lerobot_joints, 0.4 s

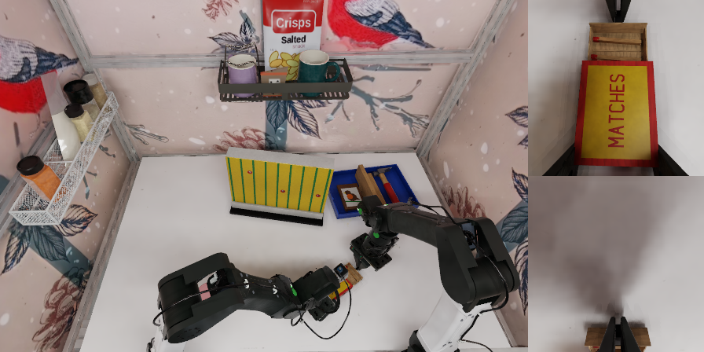R joints 12 102 57 -49 -8 69, 263 -223 17, -10 14 -98, -84 -54 1, 6. L joints -69 111 55 3 -8 -8, 185 -102 15, 35 -50 -79, -84 -54 -2, 64. Camera -121 64 888, 65 0 -76, -2 -100 -1
{"right_j1.pos": 11.9, "right_j2.pos": 101.6, "right_j3.pos": 56.6, "right_j4.pos": -48.6, "right_j5.pos": -8.5, "right_j6.pos": 68.7, "right_grip.pos": 6, "left_j1.pos": -68.6, "left_j2.pos": 110.7, "left_j3.pos": 54.7, "left_j4.pos": 2.9, "left_j5.pos": -8.2, "left_j6.pos": -8.2, "left_grip.pos": 67}

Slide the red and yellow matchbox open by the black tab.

{"right_j1.pos": 9.1, "right_j2.pos": 102.6, "right_j3.pos": 58.6, "right_j4.pos": -48.6, "right_j5.pos": -5.0, "right_j6.pos": 65.6, "right_grip.pos": 0, "left_j1.pos": -68.6, "left_j2.pos": 110.7, "left_j3.pos": 54.7, "left_j4.pos": 2.9, "left_j5.pos": -8.2, "left_j6.pos": -8.3, "left_grip.pos": 60}
